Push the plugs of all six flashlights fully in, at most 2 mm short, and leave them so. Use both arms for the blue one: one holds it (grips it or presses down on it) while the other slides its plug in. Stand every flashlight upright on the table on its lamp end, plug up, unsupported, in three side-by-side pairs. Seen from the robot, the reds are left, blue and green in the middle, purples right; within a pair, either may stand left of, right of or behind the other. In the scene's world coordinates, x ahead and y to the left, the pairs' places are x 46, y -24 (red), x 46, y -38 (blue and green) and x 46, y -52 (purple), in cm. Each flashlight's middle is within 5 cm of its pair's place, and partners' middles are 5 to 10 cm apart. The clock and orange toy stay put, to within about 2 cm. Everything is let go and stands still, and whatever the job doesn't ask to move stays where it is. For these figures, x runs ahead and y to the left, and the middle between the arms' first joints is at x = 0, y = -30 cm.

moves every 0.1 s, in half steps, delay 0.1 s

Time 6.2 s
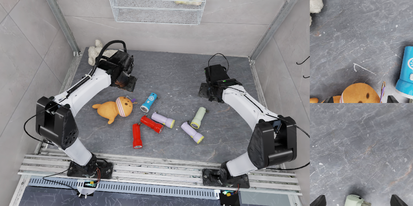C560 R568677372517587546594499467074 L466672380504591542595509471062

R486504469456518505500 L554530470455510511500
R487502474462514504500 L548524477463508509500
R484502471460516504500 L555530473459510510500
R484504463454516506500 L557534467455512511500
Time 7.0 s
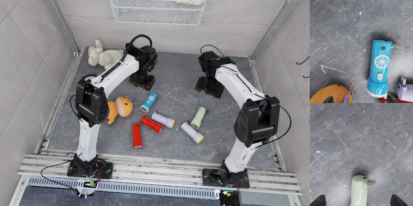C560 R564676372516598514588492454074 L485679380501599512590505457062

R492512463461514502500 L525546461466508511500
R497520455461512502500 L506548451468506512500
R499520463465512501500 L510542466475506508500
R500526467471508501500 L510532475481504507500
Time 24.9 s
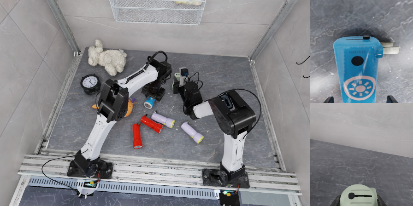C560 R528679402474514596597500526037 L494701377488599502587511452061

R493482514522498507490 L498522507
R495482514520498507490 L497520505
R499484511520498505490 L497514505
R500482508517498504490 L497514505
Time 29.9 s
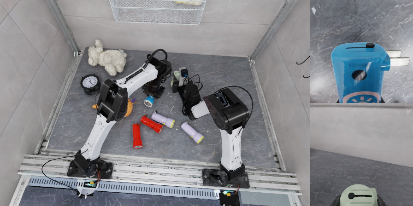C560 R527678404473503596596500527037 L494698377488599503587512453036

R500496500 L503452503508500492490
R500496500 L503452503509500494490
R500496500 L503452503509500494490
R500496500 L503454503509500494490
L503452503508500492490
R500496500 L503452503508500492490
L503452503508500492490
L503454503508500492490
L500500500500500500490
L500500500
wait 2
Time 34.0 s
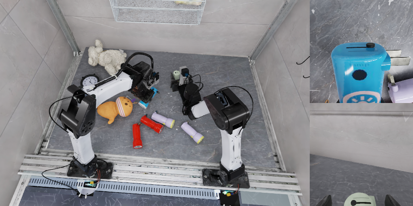C560 R527674404473499596596500528061 L490689370527594518576491436036

R509492463490486494500 L537458509532536446490
R508484444485480491500 L537454507532536446490
R501484434482470488500 L539450507534538446490
R493490432480462487500 L538448505534538446490
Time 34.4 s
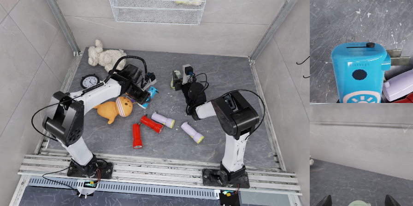C560 R529664399467495594594501533061 L490685369549584523565482426036

R484508432477454483512 L539448500534538446490
R478528431472448478512 L539444498535538445490
R472538431469446477507 L542442495535540445490
R469540427467444477500 L546440492537540443490
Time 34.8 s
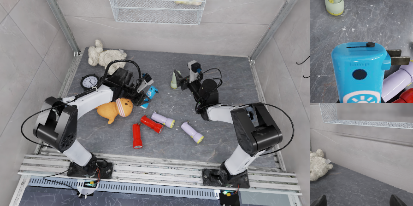C560 R529650391449493586586497551073 L491682367568570523551477417036

R468540426468442479500 L549438489539540442490
R468538426468442479500 L552438485539538442490
R468538426468442479500 L551436483539538442490
R468532426470442481500 L549430481541538442490
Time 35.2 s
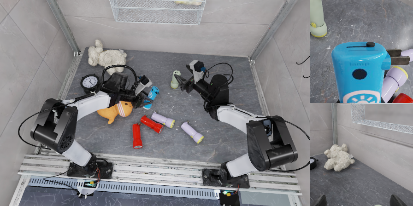C560 R527645381429501571570493571073 L496678364584550519535477409036

R470532423473442482500 L546432480539538442490
R474538422473442484500 L544438478537536445490
R473544420473442484500 L542448477534536446490
R475544420474444486500 L538454472532536448490
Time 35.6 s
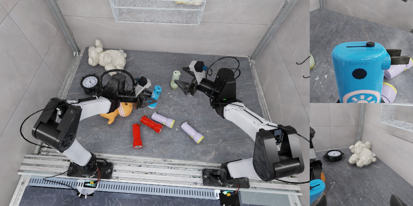C560 R524641372414508550549491587073 L501671361596526513518484403036

R482542437474458488500 L529460476527530460490
R487538441477462489500 L525460475526526464490
R488536445477464491500 L522462474525524469490
R491532449477466491500 L522474472522524472490
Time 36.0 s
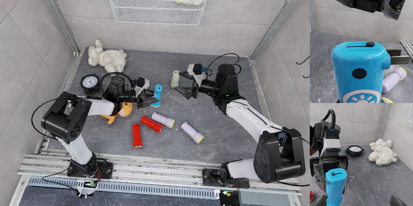C560 R521641364406514531530492595073 L504666360600507506506491401036

R492534454478472493500 L518486473517520477490
R494536460478476493500 L515490478512516484490
R495538464478478493500 L510494481510512489490
R495534466478480493500 L508498483509510494490
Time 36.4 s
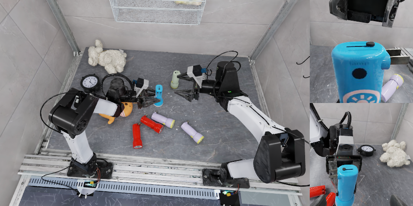C560 R520640360403517519518492598073 L506663358600498500500496400036

R494534469478480493500 L509506485507508496490
R494538469476480494500 L509510487505508497490
R494540470476482494500 L509510487503508497490
R496544476474486496500 L510512489504508499490
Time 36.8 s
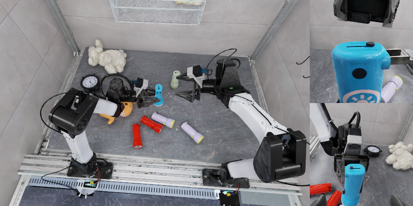C560 R520638357402518512511490599073 L506661358600496499499498400036

R497544480474490496500 L510514489502506500490
R496542485474492496500 L510514489502506500490
R497540488477494498500 L510514491502506500490
R496538491477494498500 L510514491502506500490
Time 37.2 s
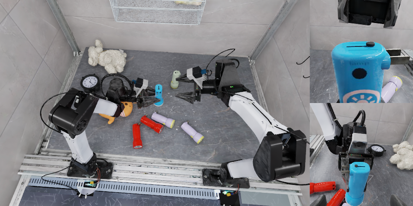C560 R520639355402519509508491599073 L506661358600496498498498400036

R496538491477494498500 L510514489502506500490
R496538491477494498500 L510514491502506500490
R496538491477494498500 L510514491502506500490
R496536491477494498500 L510514491502506500490
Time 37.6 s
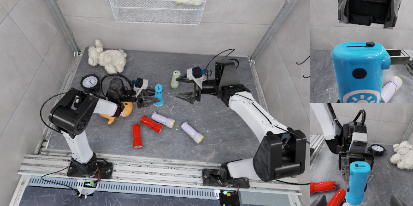C560 R520639355402520509508491599073 L506661358600496498498498400036

R496536491477496498500 L510514491502506500490
R498534492477496498500 L510514491502506500490
R498534490477496498500 L508512492504506499490
R498536490479496497500 L503506495
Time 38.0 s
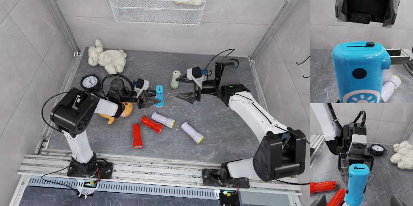C560 R520640355402520509507492599073 L506663357600497497497497400036

R496536491477496498500
R496534491477496498500 L500496500
R496534491477496498500
R498536492479496497500
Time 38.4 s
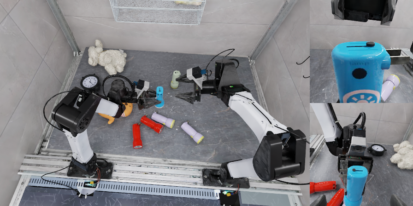C560 R520640355402520509507492599073 L507663356600496496496498400036

R498536492479496497500
R498534490477496498500
R496536491477496498500
R496536491477496498500
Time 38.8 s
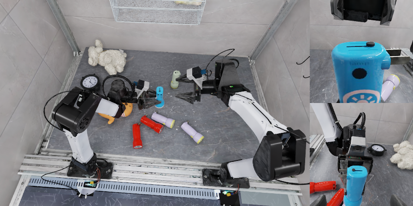C560 R520640355402520509507492599073 L507663356600496495495498400036

R496536491477496498500
R498536492477496498500
R498534492479496497500
R498536492479496497500
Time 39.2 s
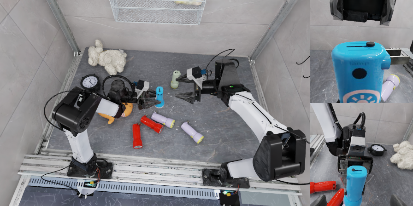C560 R520640355402520509507492599073 L507663356600496495495499400036

R496536491477496498500
R496536491477496498500
R496534491477496498500
R498534492477496498500
R498536492477496498500
R498534492477496498500
R496534491477494498500
R496536491477496498500
R496534491477496498500
R498536490477496498500
R498536492479496497500
R498536492479496497500
R496536491477496498500
R496536491477496498500
R496536491477496498500
R498536492479496497500
R498536492479496497500
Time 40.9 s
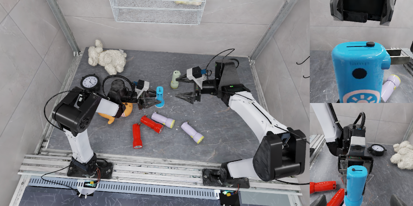C560 R520640355402520509507492599073 L507663356600496495495500400036

R498532492479496499500
R498528490481496499500
R498526490484496500500
R498528492483496498500
R498528492483496498500
R498528492483496498500
R498526492484496500500
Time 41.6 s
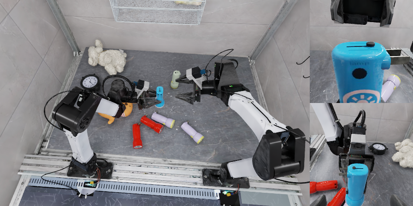C560 R520641355402520508507494600073 L507663356600496495495500400036

R498526492484496500500
R498522492485496500500
R498520492487498499500
R498518492487498499500
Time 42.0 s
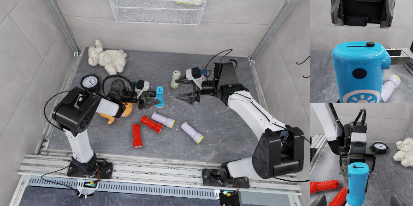C560 R519642355402520507506496600073 L507663356600496495495500400036

R498518492487498499500
R499518494489498499500
R500518494489498499500
R500518494487498499500
R499518494487498499500
R499518494489498499500
R499518494489498499500
R473524492489498499500
R450530490489498499500
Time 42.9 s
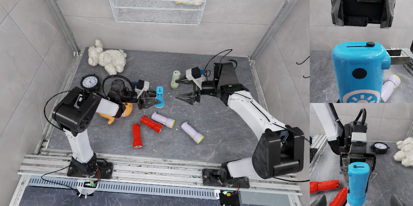C560 R519642355402520507506496600073 L507663356600496495495500400036

R453532494491500498500
R452536500489502499500
R459534509491506498500
R456536507491506496500
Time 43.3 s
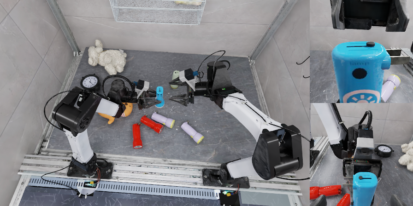C560 R512642353402519504504496600073 L507663356600496495495500400036

R462536506491506496500
R469532508491506496500
R475534506491506496500
R476534504491504496500
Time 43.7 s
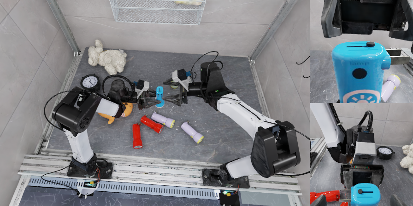C560 R506643354402519505504497600073 L507663356600496495495500400036

R478534504491504496500
R478534504491504496500
R480534503491504496500
R482534503491504496500
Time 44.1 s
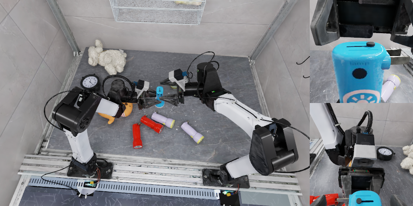C560 R503644354402519505505497600073 L507663356600496495495500400036

R488532501490504494500
R492532500490504494500
R494530500490502494500
R496530499491502496500
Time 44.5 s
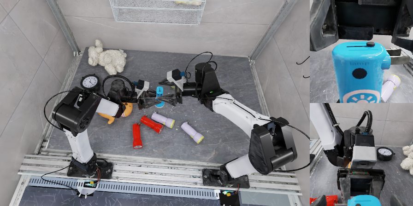C560 R502644355402519506505497600073 L507663356600496495495500400036

R496530499491502496500
R496530499491502496500
R496530499493502496500
R495530497490502494500
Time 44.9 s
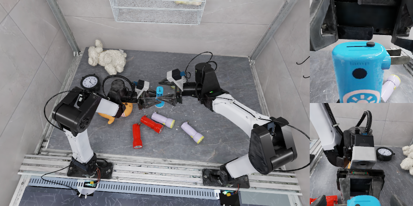C560 R502644355402519506505497600073 L507663356600496495495500400036

R495532497490502494500
R495532497490502494500
R495532497490502494500
R495530497490502494500
R495530497490502494500
R497530497491502496500
R500528498491502496500
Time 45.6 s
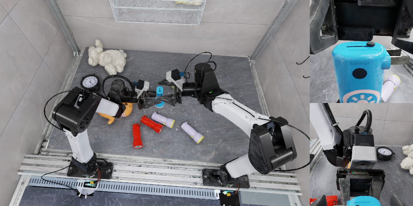C560 R502645355402519506506497600073 L507663356600496495495500400036

R500526498493500496500
R500522498493500496500
R498522499493500498500
R500520498493500498500
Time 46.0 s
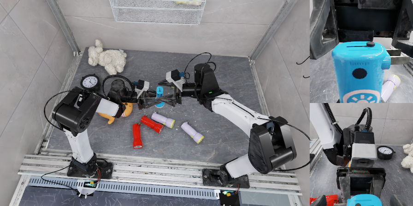C560 R502646355402520506506498600073 L507663356600496495495500400036

R500520498495500497500
R500518498495500497500
R500520498495500497500
R500520498495500497500
R500518498495500497500
R500518498495500497500
R500518498495500497500
R500518498495500497500
R500518498495500497500
R500518498495500497500
R499516496
R499512496
R500506498
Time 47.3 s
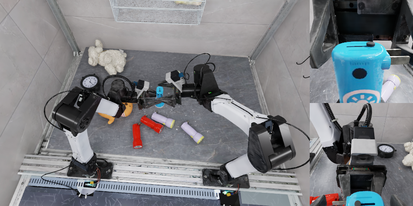C560 R502647355402520506506500600073 L507663356600496495495500400036

R500504498
hold
R500510498
R500516498
R500514500
R499506504500502500460
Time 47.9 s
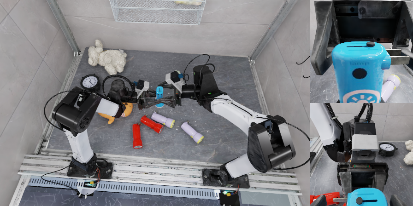C560 R502649354402521505506501600073 L507663356600496495495500400036

R500496508502502501460
R502494510504502501460
R501492504502496501462
R501492504500496502462
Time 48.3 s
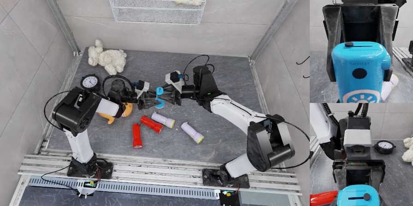C560 R502650355403522507508501600038 L507663355600496493493500400036

R501492504502496501462
R500492502
R500490502
R500490502
R500490502
R500490502
R500490502
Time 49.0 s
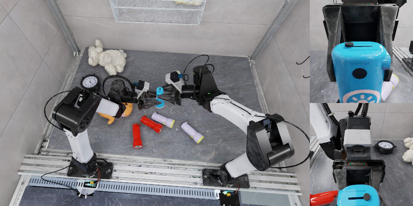C560 R502650356403522507507502600038 L507663356600496494494500400036

R500492500
R500492500
R500492500
R500492500
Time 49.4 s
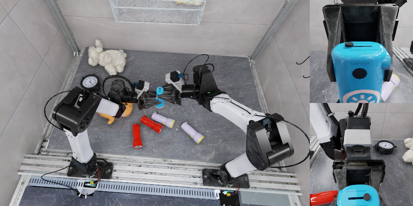C560 R502650356403522506507501600038 L507663356600496494494500400036

R500492500
R500492500
R500492500
R500492500 L500500500498500500526
R500492498 L500500498498500500526
R500492498 L500500498498500500523
R500492500 L500500494
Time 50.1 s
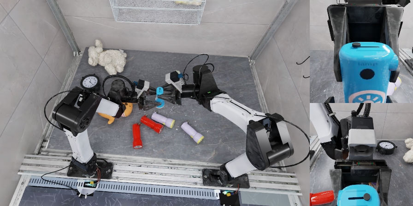C560 R502650356403522505506501600038 L507663357600496496496499400060

R500492502 L499500490
R499492502 L499500490502506500500
R499492502 L499500490504506499500
R499492502 L499500488504506501500
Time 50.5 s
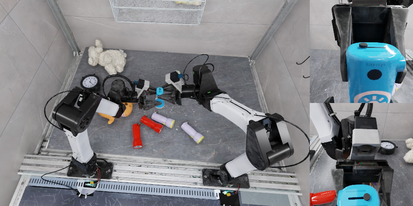C560 R502650355403522505505501600038 L507663357600496498498497400061

R512490505500506502490 L485500489504504501500
R523488509500512502490 L468500490504504501500
R539490517500522502490 L443500488503500503500
R555490523503534503490 L418500486501496506500
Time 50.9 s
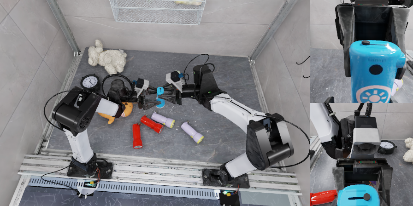C560 R503650356403522506507502600038 L505663359600496500500496400061

R546492517502530501490 L435498480
R537498523504536501490 L442496476500498508500
R531504531505542503490 L442502476495492514500
R528518538502552501490 L440506474490484519500
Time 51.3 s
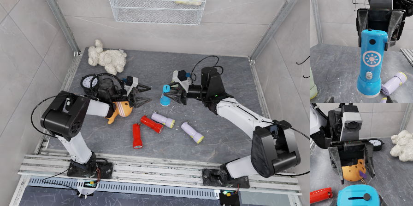C560 R509650358404522519520501598038 L494662361600499509509494401061

R524520545505558503490 L438504483487474522500
R520514553507562504490 L447514485483470523500
R515510552509562504490 L447526487477466524500
R517504551510562506490 L448532491474464527500
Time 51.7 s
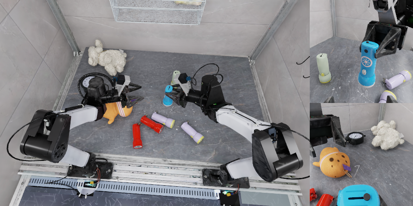C560 R512657363412524541543503590038 L485657361596507525526492404061

R522502554512564507490 L446532491474464527500
R527508555510566508490 L444532492474464527500
R531516556510566506490 L445528494474464527500
R541522562508566506490 L443524496476464527500
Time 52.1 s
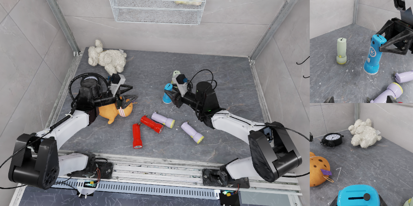C560 R513660368425523562564500577038 L476658361587521544548486413061

R552522565508566506490 L444514498478464526500
R566520570508566508490 L442510498480462526500
R571520568510566508490 L442512498480462526500
R568530563510560508490 L439516497480462526500
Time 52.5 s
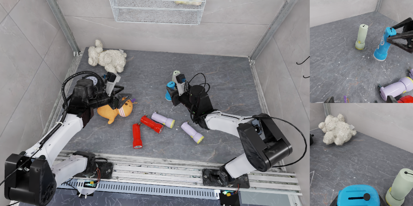C560 R518666377445524580582499557038 L467658363572537559567484428061

R563536558512554507490 L436518500477462524500
R549546547513542509490 L435516498479462522500
R539548538515532509490 L437514498481462521500
R529522525515522511490 L455510495486474516500
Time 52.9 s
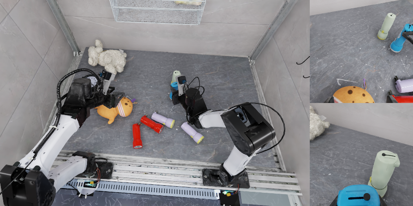C560 R524679385463526589592498539038 L457660364552551568583487446061

R520492513518516512490 L453508495486474516500
R520490505510514508490 L452504498486472516500
R519490503508512506490 L462502497489478513500
R519490501505512505490 L464502497489480513500
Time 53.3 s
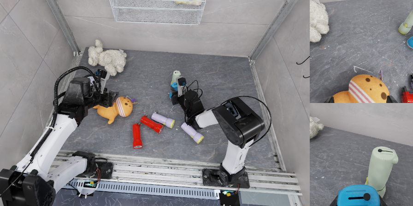C560 R524681387465521591593499536038 L449661364535560572592492462061

R518490499505510505490 L468506496489480513500
R516490500505510505490 L470506497488482511500
R516490500505510505490 L477506498492486508500
R516490500505510505490 L483506498492490508500
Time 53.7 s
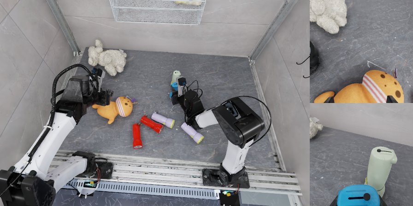C560 R524681387466521592594499535038 L443662365522565573597496475061

R516490500505510505490 L487504497491492506500
R516492500505510505490 L487500499493494506500
R516490500505510505490 L489500499493494506500
R514492498505508505490 L489502499493494506500
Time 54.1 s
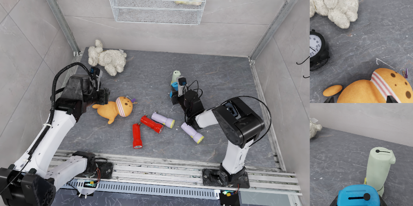C560 R525681387467521592594499534038 L439662365513569571598499483061

R514494498503506505490 L493502498495496503500
R512494497503506503490
R512496497503506503490 L505502497
R512496497503506503490 L508500498500506500500
